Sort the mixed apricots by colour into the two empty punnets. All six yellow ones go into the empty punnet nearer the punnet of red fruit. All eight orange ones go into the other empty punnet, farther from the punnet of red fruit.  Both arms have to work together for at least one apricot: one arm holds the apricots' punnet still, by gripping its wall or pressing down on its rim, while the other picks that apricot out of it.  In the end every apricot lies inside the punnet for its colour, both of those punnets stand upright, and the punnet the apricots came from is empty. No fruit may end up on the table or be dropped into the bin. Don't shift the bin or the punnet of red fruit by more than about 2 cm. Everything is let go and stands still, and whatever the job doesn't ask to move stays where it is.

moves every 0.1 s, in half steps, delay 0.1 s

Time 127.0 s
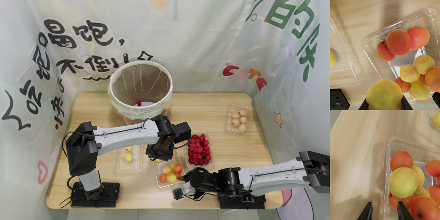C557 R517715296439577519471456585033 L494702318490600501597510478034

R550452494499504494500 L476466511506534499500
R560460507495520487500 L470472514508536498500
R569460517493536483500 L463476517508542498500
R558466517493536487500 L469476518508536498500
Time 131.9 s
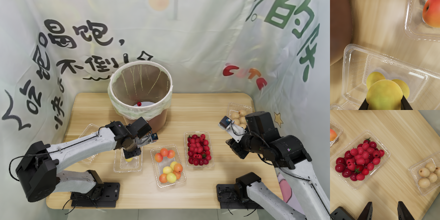C557 R564672330478586547569479570033 L464712331500597523529522407034

R542462541490534510500 L509554504501502494500
R525476524493520507500 L509542506
R507492507495508505500 L504542501
R495504493 L497536496498502500514
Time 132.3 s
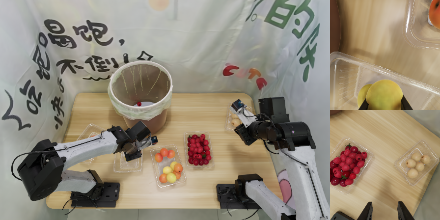C557 R572666338485587547581484556033 L465719332504597524530522407034

R494504491 L495528493496500501509
R495502493 L495520493
R495502495 L492518491
R495502495 L490520490495500505500
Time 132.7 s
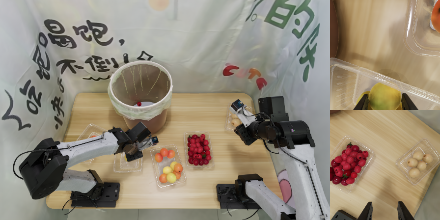C557 R572667338484588546581485556033 L466721332506597525530522407043

R497502496 L488520490495500505500
R497502496 L488518490495500505500
L493482485
L499446482
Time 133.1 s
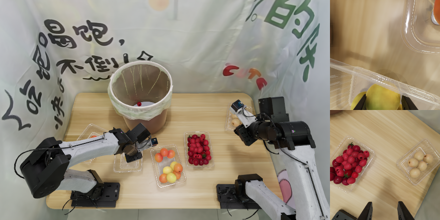C557 R571667337484587546581486557033 L465723331504597523530521407043

L504416477
L507422482
L520430476496498501509
L530442468489498506509
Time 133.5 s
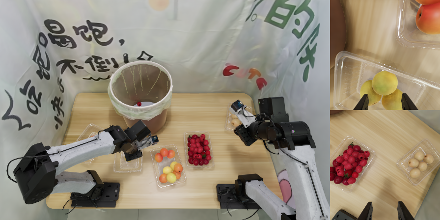C557 R571667337483587546581486557033 L467713330506597524529521407045

L529452472489498506506
L539454472489496506500
L543454469487494507500
L558448464487496507500
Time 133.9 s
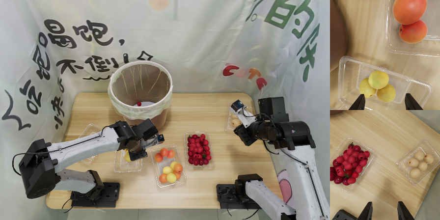C557 R571667337483587546581486557033 L474705327505598520528518406052

L545456471489494504500
L545464469489494504500
L546470465487494507500
L564482461487496507500
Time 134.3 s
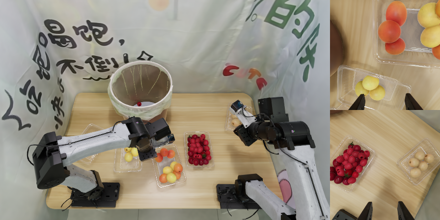C557 R571667337483588545581486557033 L483699323504599515528513405052

L574494459487496505500
L572508460487496505500
L572512462487494505500
L570512464487494505500
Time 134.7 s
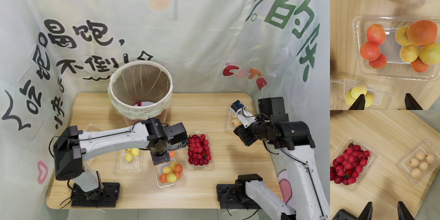C557 R571667337483588545581486557033 L496700318502600508527507404052

L565508467488494502500
L552506472490496502500
L540502474493496503500
L532500477494498503500
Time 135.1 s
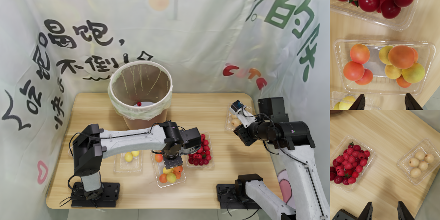C557 R571667337483588545581486557033 L506703314501600503528502404052

L526500479
L521500480
L517500482496498503500
L517500484
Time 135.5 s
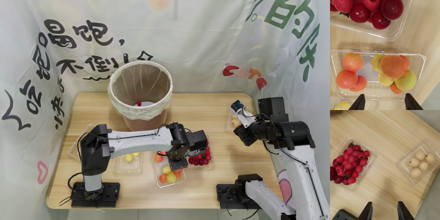C557 R571667337483588545581486557033 L511704312501600501528501404052

L515500485
L513498485
L511498486
L510496488
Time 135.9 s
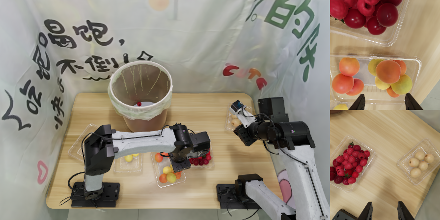C557 R571667337483588545581486557033 L513704311501600500529500404052

L506496491
L502496491
L500496490
L500496490
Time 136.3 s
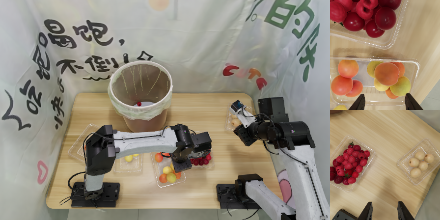C557 R571667337483588545581486557033 L514704311501600500529500404052

L500496492
L499498496
hold
hold
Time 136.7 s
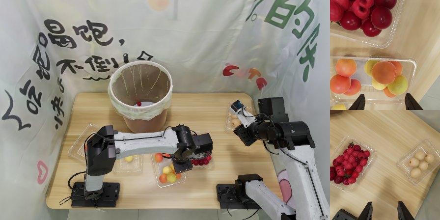C557 R571667337483588545581486557034 L514704310500600500529500404052

hold
hold
hold
L502526500
L504554499
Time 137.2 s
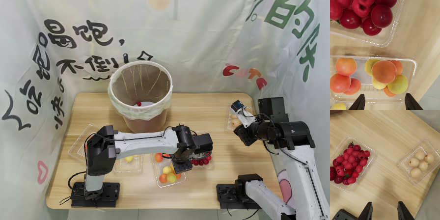C557 R571667337483588545581486557034 L514704310500600500529500404052

L502574498
L500584498
L506566501
L511548502
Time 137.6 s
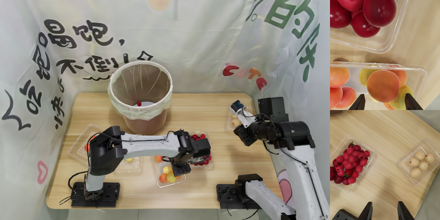C557 R571667337483588545581486557034 L513714309497600499529500404052

L511526502501500496495
L506516501500500498495
L502512500500500498492
L500508500500500498492
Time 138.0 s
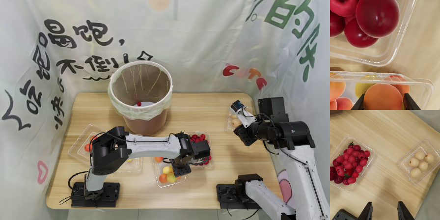C557 R571667337483588545581486557034 L514718309498600499529500404047

L500506500500500498492
L498506498500500500492
L496506499500500500492
L496504499500500500492
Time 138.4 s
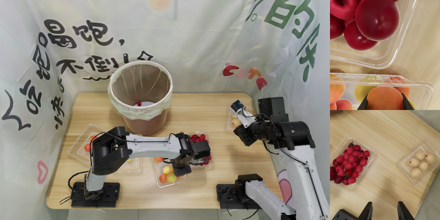C557 R571667337483588545581486557034 L515718310499600499529500404035

L496504499500500500492
L496504499500500500495
L496502499498500502495
L496488499498500502506
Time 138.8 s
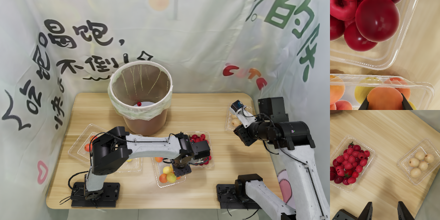C557 R571667337483588545581486557034 L515718310500600500529500404034

L495474497
L490440500
L488408502
L468396502500484498500
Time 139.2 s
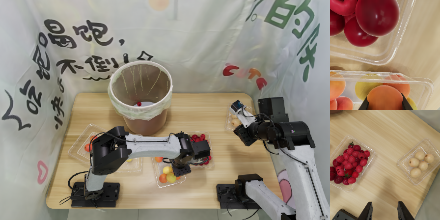C557 R571667337483588545581486557034 L514716309498600499529500404034

L445394498501468496500
L420406497502454498500
L410424499500446502500
L405448504499444504500
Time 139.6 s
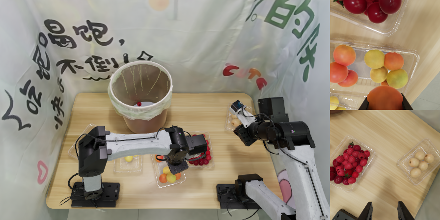C557 R571667337483588545581486557034 L508702308501600499541499409034

L403464504499442504500
L400476507498442502500
L404482508500442500500
L406488510502442500500
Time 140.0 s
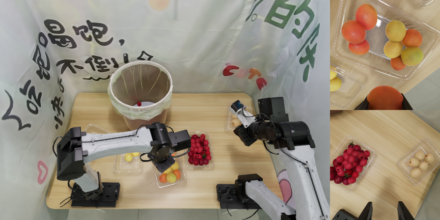C557 R571667337483588545581486557034 L494698309499600499564499423034

L409492512502442500500
L409494513502442500500
L409494515502442500500
L410494517502442500500
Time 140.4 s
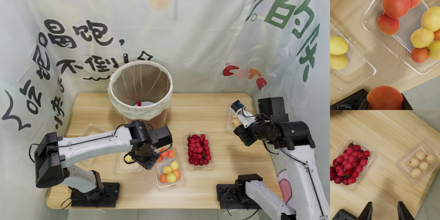C557 R571667337483588545581486557034 L480699310500600498584499445034

L408496518502444500500
L408498520500444500500
L408498520500446502500
L410498521500446502500
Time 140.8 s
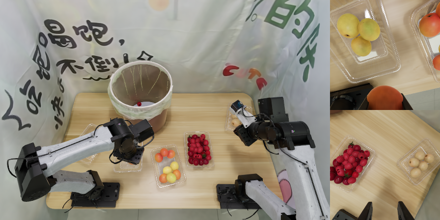C557 R571667337483588545581486557034 L466699314501600499596498473034

L410498521500448502500
L411500523500450502500
L411500523500452502500
L413500525498454502500
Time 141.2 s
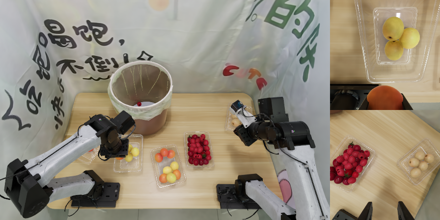C557 R571667337483588545581486557034 L453700319502600500600498505034

L415500526498456502500
L418502530500458502500
L421502532500460502500
L424504537500462502500
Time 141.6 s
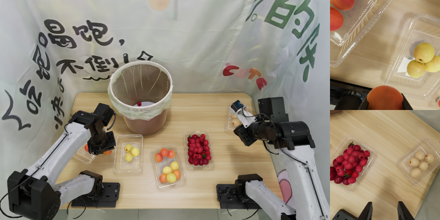C557 R571667337483588545581486557034 L439701325502600499594499535034

L425504543500462502500
L426500549504462501500
L425494557507460503500
L425490563509460502500
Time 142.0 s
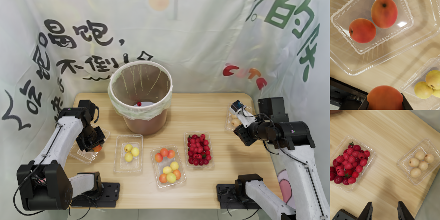C557 R571667337483588545581486557034 L427704330502600496581501558034

L429490563509460504500
L446490547509472504500
L455490539509474504500
L456488535507476505500
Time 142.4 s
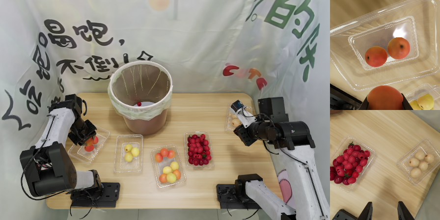C557 R571667337483588545581486557034 L417705338503600497568500573034

L454488535505474503500
L459488532505476503500
L468488526505482503500
L473488519505488503500
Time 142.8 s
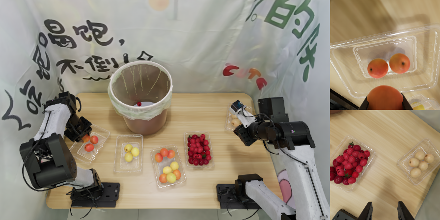C557 R571667337483588545581486557034 L412705342503600498559500581034

L475488517505490503500
L473488517505492503500
L473488517505492503500
L473488517505494503500
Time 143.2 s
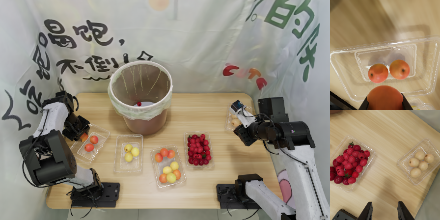C557 R571667337483588545581486557034 L409706343503600498555500583034

L475486517505496503500
L480486514505496503500
L486486511
L489486508
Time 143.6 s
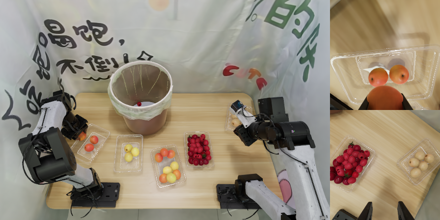C557 R571667337483588545581486557034 L407706344502600499553500585034

L489486508
L489486508
L491488506
L494494501
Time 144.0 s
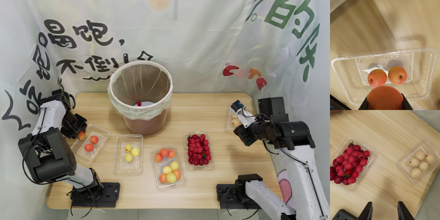C557 R571667337483588545581486557034 L406705346502600500553499585034

L497498496
hold
hold
hold
hold
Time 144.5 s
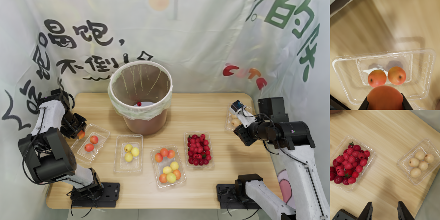C557 R571667337483588545581486557034 L406704346502600501552499585034

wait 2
L498526500
L496552499
L496578499
L496590499
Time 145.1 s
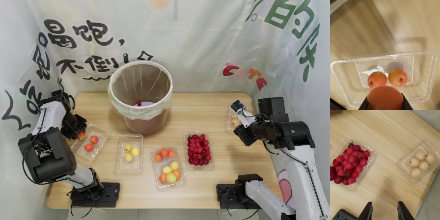C557 R571667337483588545581486557034 L406708345502600500553499585034

L495580507
L494568513
L492554514505502505500
L494546511
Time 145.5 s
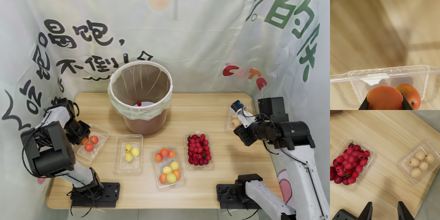C557 R571667337483588545581486557034 L406719344502600499553500585034

L497532507503500504514
L498522502502500502509
L500514500
L504514497
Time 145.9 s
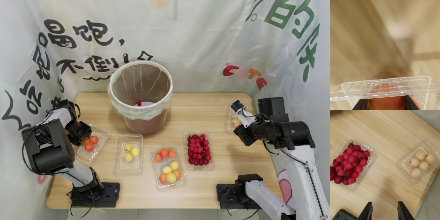C557 R571667337483588545581486557034 L405722346501600501553499585044

L503514495
L503512493
L503510493
L505458495
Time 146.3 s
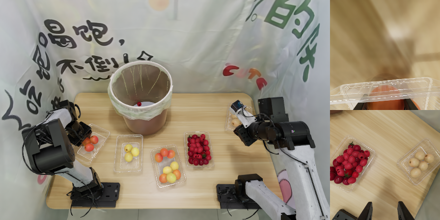C557 R571667337483588545581486557034 L405723346501600501553499585044

L507408497
L526388487500506500500
L543388478502512502500
L579404446496522499500
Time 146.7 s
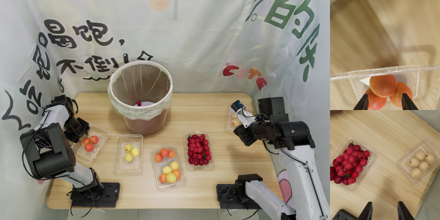C557 R571667337483588545581486557034 L406713346500600503554498584044

L602412427491528498500
L597422430491526498500
L584432437494522499500
L574456441494516499500
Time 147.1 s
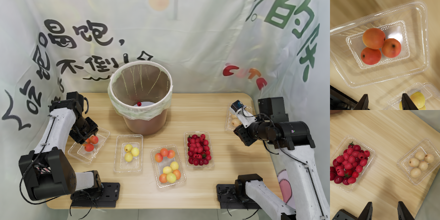C557 R571667337483588545581486557034 L421700338501600502568498573044

L575474445494514499500
L575486447496514501500
L575496445496512501500
L573502445496510501500
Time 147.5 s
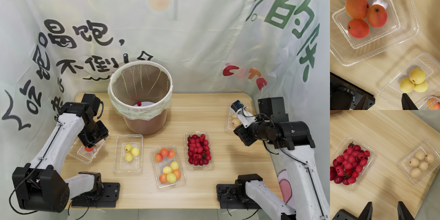C557 R571667337483588545581486557034 L434696331501600501578499563044

L572504450498508500500
L571504454498506500500
L571504456498506500500
L573502457500506500500
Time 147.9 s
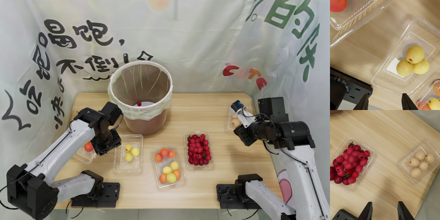C557 R571667337483588545581486557034 L447698324501600499585500552044

L574504461500506500500
L577506465500506500500
L577506469500506498500
L580502472502508498500
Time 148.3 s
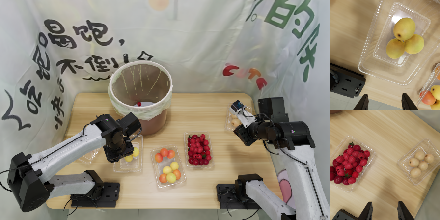C557 R571667337483588545581486557034 L459700316499600498591502542044

L587496475503508495500
L591494476505510493500
L591494476505510493500
L591496476503510493500
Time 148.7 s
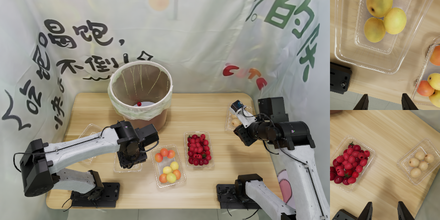C557 R571667337483588545581486557034 L472701311497600498595503532044

L591496476503512493500
L591496476501512494500
L591496474501514494500
L591494474501514494500
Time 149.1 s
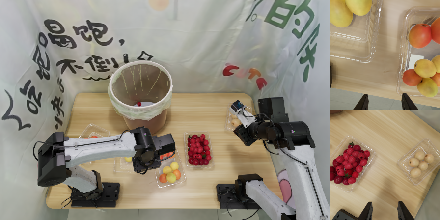C557 R571667337483588545581486557034 L486703307498600499597503523044

L585494474501514494500
L563494480501510496500
L552494484499508496500
L544494485500508498500
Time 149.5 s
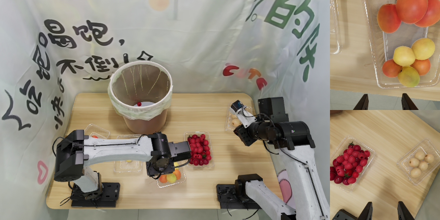C557 R571667337483588545581486557034 L498704303499600499599501514044

L542492486500508498500
L538492485500508498500
L530492486500508498500
L520492490
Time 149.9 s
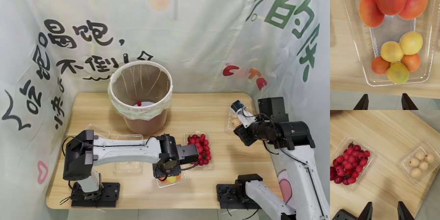C557 R571667337483588545581486557034 L503704302499600499599501511044

L519492490
L520492490
L522492488
L522494486
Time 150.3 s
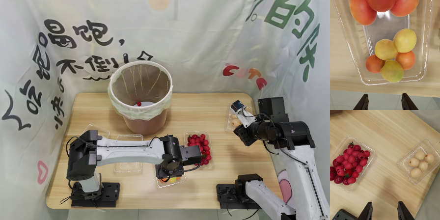C557 R571667337483588545581486557034 L506704301500600499600501509044

L516494489
L513492491
L509492494
L507490493
